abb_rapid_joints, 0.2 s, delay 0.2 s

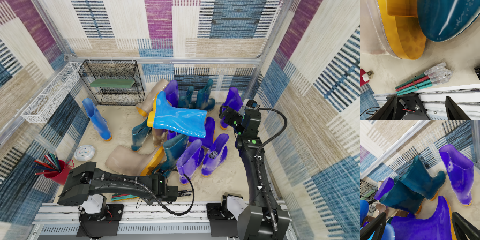R joints -10 61 55 -9 -17 32, 377 -319 320, 96 13 -26, -5 -82 -57, 93. L joints -85 99 66 -82 -21 -57, 78 106 87, 31 41 -86, -45 -73 -51, 64. Camera -133 -68 868, 64 -1 -77, -1 -100 1
T_ROB_R: MoveAbsJ [-9.9,60.8,55.3,-9.0,-16.9,32.0], vmax, fine, tool0;
T_ROB_R: g_MoveTo 92.6;
T_ROB_L: MoveAbsJ [-85.1,98.8,66.5,-81.7,-20.8,-57.0], vmax, fine, tool0;
T_ROB_L: g_MoveTo 63.7;

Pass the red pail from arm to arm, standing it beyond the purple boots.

T_ROB_L: MoveAbsJ [-80.0,90.7,58.8,-85.8,-25.4,-69.5], vmax, fine, tool0;
T_ROB_L: g_MoveTo 71.2;
